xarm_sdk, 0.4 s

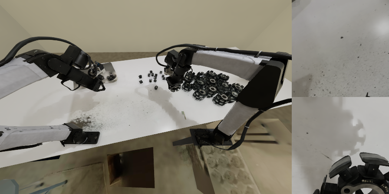R 305 -174 134, 8 2 -100, 44 -90 2, 34. L 256 284 191, 33 -15 -93, -43 -90 0, 47. Camera -61 1 573, 54 1 -84, 0 -100 -1
right.set_servo_cartesian([305.1, -174.5, 134.0, 178.9, -4.9, 26.4])
right.set_gripper_position(316)
left.set_servo_cartesian([256.5, 283.6, 190.7, -179.8, -21.1, -25.7])
left.set_gripper_position(432)

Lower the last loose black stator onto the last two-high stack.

right.set_servo_cartesian([330.4, -241.2, 154.3, 179.7, -9.0, 20.6])
right.set_gripper_position(0)
left.set_servo_cartesian([256.6, 283.4, 190.9, -179.8, -21.1, -25.7])
left.set_gripper_position(435)
